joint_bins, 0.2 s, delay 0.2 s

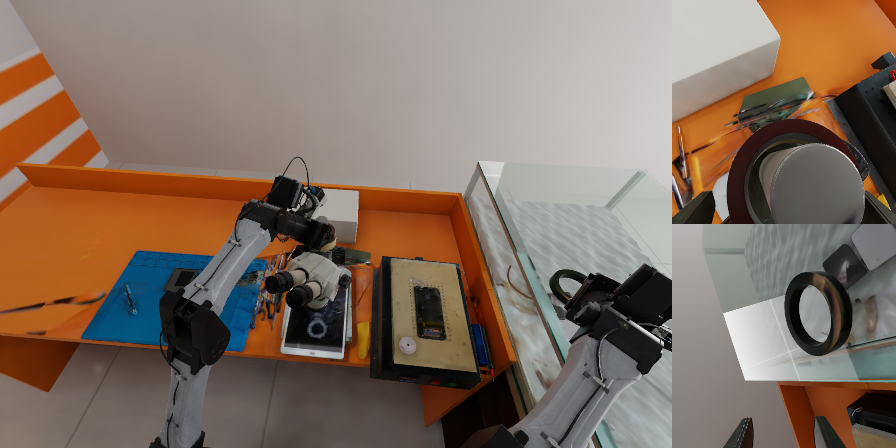R joints -47 84 92 -42 -11 84, 312 -549 347, 69 -48 -54, -45 31 -84, 36. L joints -19 125 130 -57 16 3, 512 31 235, 48 -45 -75, -52 -84 17, 84. Camera -42 -39 875, 68 2 -73, 7 -100 3

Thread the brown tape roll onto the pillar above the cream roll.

128 128 128 128 128 128 100 129 127 131 127 128 128 233
